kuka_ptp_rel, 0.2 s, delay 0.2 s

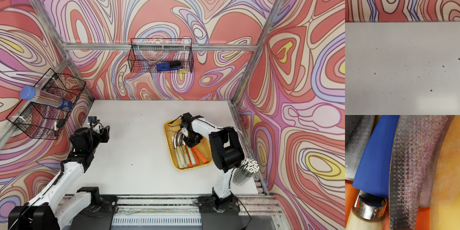R joints 21 107 71 -55 6 -11, 313 -199 51, 3 -10 -99, 53 -84 10, 17. L joints 1 54 27 7 1 1, 336 305 200, 93 -2 -36, -1 -100 0, 50. Camera -139 -72 883, 64 0 -77, 0 -100 0

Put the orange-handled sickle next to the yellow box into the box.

R: PTP_REL {A1 0.03, A2 0.00, A3 -0.04, A4 0.05, A5 -0.01, A6 0.00}
R: GRIP(0.0)
L: GRIP(50.8)
